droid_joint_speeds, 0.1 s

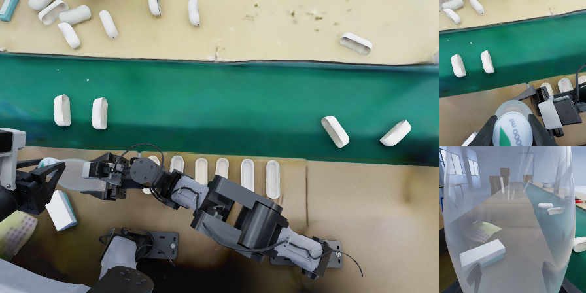R joints 67 134 74 61 -27 0, 166 353 121, -6 100 1, 100 6 -2, 67. L joints 69 65 75 -89 45 75, 171 354 258, 70 -13 -70, -18 -98 1, 35. Camera 103 16 702, 27 1 -96, 5 -100 0

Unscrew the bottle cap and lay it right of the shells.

[0.00, 0.00, 0.00, 0.00, 0.00, 0.00, 0.39, -0.37, -0.62, -0.34, 0.69, -0.52, -1.47, 0.73]
